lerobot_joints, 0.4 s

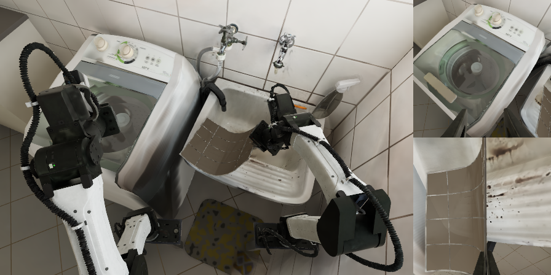R joints 13 80 62 -54 -15 51, 282 -122 435, 24 32 -92, -53 -75 -40, 2. L joints 17 56 90 -70 -2 -1, 227 309 675, 75 28 -59, 34 -94 -1, 40. Camera -82 22 1140, 47 3 -88, 4 -100 -1
{"right_j1.pos": 12.9, "right_j2.pos": 79.7, "right_j3.pos": 62.4, "right_j4.pos": -54.2, "right_j5.pos": -14.7, "right_j6.pos": 50.9, "right_grip.pos": 2, "left_j1.pos": 17.4, "left_j2.pos": 56.3, "left_j3.pos": 89.6, "left_j4.pos": -69.7, "left_j5.pos": -2.3, "left_j6.pos": -0.9, "left_grip.pos": 42}

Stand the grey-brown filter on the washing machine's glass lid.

{"right_j1.pos": 15.6, "right_j2.pos": 76.5, "right_j3.pos": 61.3, "right_j4.pos": -47.0, "right_j5.pos": -14.4, "right_j6.pos": 53.9, "right_grip.pos": 0, "left_j1.pos": 17.4, "left_j2.pos": 56.3, "left_j3.pos": 89.6, "left_j4.pos": -69.7, "left_j5.pos": -2.3, "left_j6.pos": -0.9, "left_grip.pos": 43}
